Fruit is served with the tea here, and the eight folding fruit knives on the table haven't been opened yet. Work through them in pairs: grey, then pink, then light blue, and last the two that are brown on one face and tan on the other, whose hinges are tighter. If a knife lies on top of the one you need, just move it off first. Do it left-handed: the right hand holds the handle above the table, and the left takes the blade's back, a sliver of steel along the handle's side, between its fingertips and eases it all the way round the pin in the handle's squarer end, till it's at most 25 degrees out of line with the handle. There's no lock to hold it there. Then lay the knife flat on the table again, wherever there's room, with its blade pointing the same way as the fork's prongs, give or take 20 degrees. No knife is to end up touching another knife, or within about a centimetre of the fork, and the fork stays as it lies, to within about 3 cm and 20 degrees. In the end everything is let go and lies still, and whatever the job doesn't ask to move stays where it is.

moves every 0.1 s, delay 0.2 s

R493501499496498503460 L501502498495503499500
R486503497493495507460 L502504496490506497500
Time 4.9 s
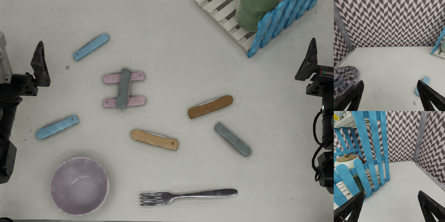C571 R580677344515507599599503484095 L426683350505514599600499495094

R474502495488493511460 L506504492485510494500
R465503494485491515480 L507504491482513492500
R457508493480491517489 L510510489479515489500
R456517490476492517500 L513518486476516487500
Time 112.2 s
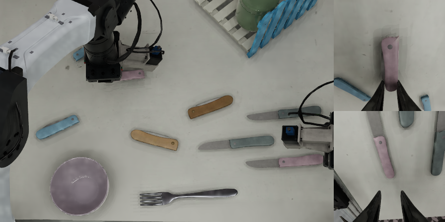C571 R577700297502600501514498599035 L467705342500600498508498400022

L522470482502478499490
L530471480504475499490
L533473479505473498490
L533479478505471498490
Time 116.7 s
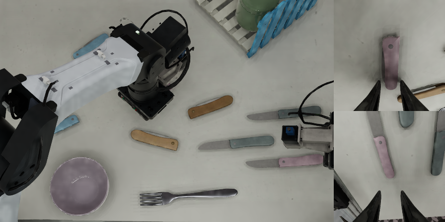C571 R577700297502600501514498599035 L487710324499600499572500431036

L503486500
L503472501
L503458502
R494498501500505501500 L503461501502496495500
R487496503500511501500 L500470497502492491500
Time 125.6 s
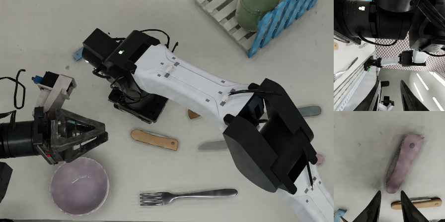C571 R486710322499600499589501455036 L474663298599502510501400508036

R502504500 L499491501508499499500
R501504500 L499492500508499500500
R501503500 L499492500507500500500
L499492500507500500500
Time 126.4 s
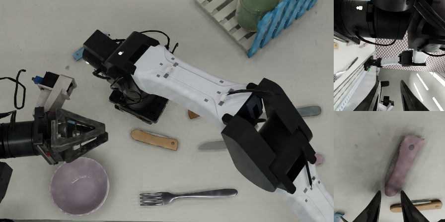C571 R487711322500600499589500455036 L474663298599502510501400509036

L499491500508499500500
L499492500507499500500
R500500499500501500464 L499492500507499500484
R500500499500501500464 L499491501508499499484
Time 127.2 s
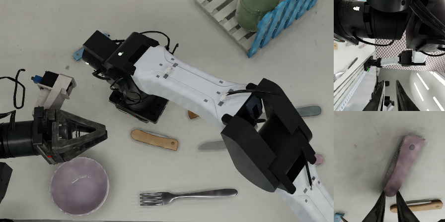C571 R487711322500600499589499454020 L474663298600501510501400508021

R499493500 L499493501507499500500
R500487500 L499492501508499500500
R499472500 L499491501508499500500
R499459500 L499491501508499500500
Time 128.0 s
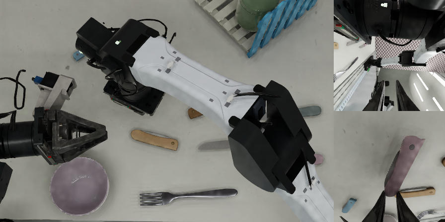C571 R485703323499600500589500455020 L474663298599502510501400508021

R529457491508477506490 L499492501507499500500
R529449495511475509490 L499492501507500500500
R530452498512474510490 L499491501508499499500
R521465502510480508490 L499490501508499499500
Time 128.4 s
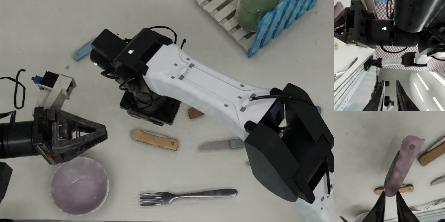C571 R496698315502600499596497471020 L474663297599502510501400509021

R525472502509480506490 L510494504510498500500
R528475500509479505490 L521498507512497501500
R526476499508482504490 L522499508512496501500
R526472499509482505490 L526499513515494501500
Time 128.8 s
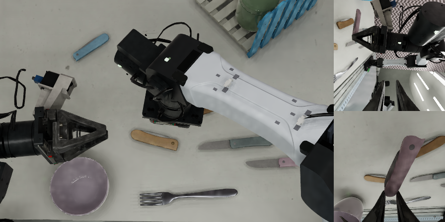C571 R505693312499600504599502490020 L476664297600502509502400508021

R525472499510481505490 L530497519517491501500
R527477497509482504490 L532497519517492501500
R528476497510481503490 L534493522519491500500
R527476498510480503490 L536487527522490499500
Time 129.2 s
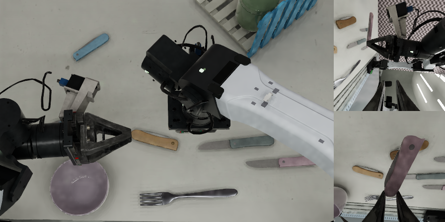C571 R515688309497600508600503506020 L486671297599508509507401508021

R525478498509481503490 L534484526522491498500
R524478498510481503490 L535483527521491497500
R523479498510480502490 L537483527521491497500
R521481498510481502490 L536483524520492497500
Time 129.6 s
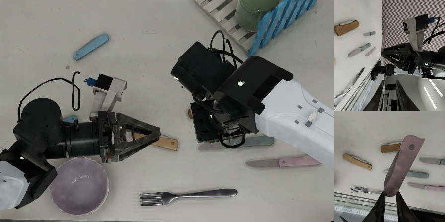C571 R523684306495599513597502523020 L498675301599512512512401501021

R516483500509484502490 L535482523519492496500
R511485502507487502490 L530480522518492496500
R507487503506490502490 L528480521517493496500
R505488503506492502490 L524479519516494495500
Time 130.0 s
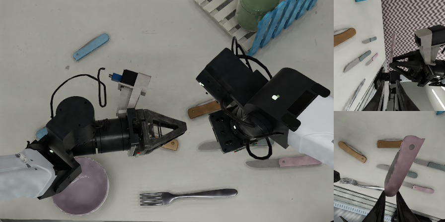C571 R529681304493598517593500538020 L509679305598514516515401493021

R505489503505493503490 L519479517514494495500
R503488503505495503490 L516479514513495495500
R501489504504497504490 L514478512512496495500
R500489504504498504490 L514477511512497495500
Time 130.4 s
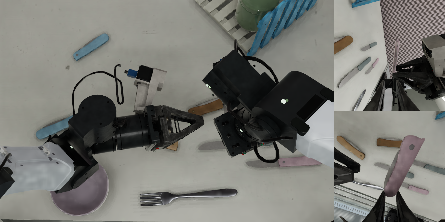C571 R531681304493598519590498544020 L515680307597515520517402489021

R500490504504499504490 L513478511512497495500
R499490504504499504490 L513479510511497495500
R499490504504499504490 L513480509511498495500
R499489504504499504490 L512479509511498495500
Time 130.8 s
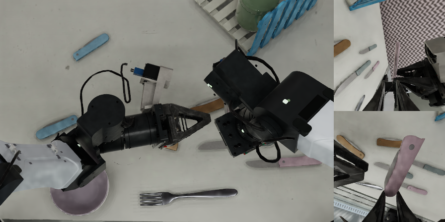C571 R531681304494598519590497544020 L518680309596515522518403487021

R499489504504499504490 L510477508511498494500
R499489504504499504490 L507476507510498494500
R499489504504499504490 L506477507509498494500
R499489504504499504490 L505477507509499494500
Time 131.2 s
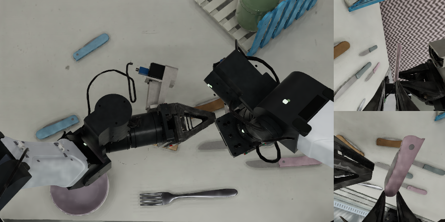C571 R531681304494598519590497544020 L520681309596515523518403485021

R499490504503499504490 L505477506509499494500
R499494503502500503490 L505477506509499494500
R498497502 L505477506509499494500
R497498501 L505477506509499494500
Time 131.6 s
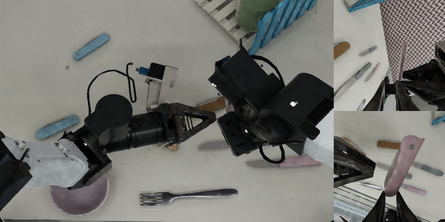C571 R531679304491597522589498545020 L520681309596515523519403485021

R498498501 L505477506509499494500
R497498501 L504479505508499495500
R497498501 L503485503506499496500
R497498501 L501492501503500498500
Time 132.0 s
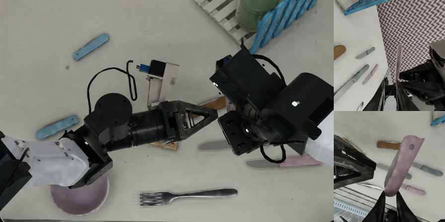C571 R531679305491597522589498545020 L521677311596510524515403481021

R498498501 L500495500
R498498501 L500496500
R498498501 L500496500
R498499501 L500496500
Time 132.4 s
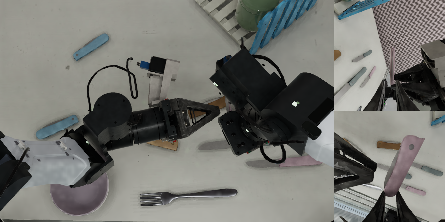C571 R531679305491597522589498545020 L521675311597508525514403478021

R498498501 L500496500
R498498501 L500496500
R498498501 L500496500
R498498501 L500496500
R498499501 L500497500
R498499501 L500497500
R498499501 L500497500
R498499501 L500498500
R498499500 L500498500
R498499500 L500498500
L500498500
L500498500
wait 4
R497499499500498501490 L500497499
R495499497 L500496499
R494499495500497500490 L500495499
R493499495501496500490 L500496499
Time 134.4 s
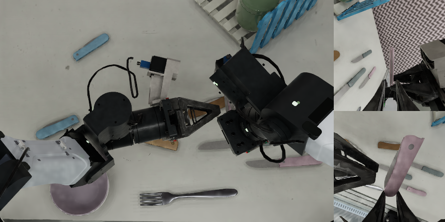C571 R531679305490597522589499545020 L521675311597508525514403478021

R492499493501495500490 L500498499
R492499493500496500490
R494499494500497500490 L500501498
R496499496
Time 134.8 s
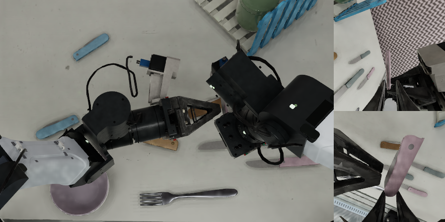C571 R529679303489597521588499548020 L521674311597507525513403478021

R497499497
R498499498
R498499498
R498500498
